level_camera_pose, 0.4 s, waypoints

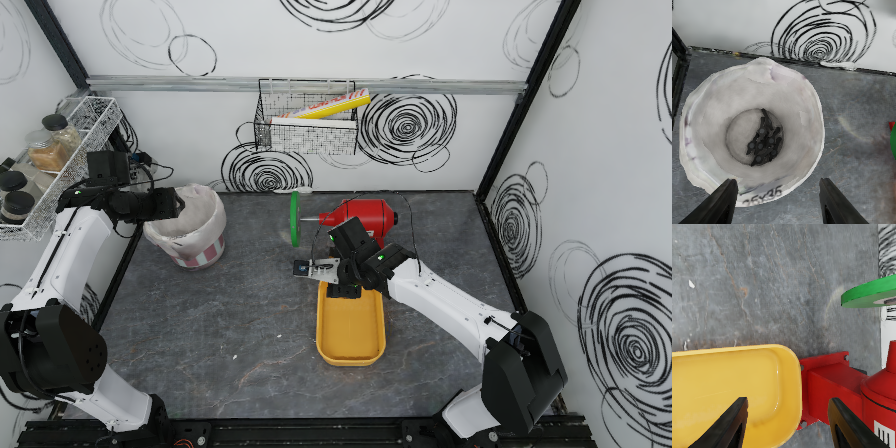R -4 696 434, -40 81 43, 5 -45 89, 59. L -389 614 571, 11 73 68, 98 -18 3, 59. Camera 883, 1 76 64, 100 -1 0
R499674358460581543505455589059 L403653393511573568598482503059

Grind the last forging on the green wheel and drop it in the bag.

done
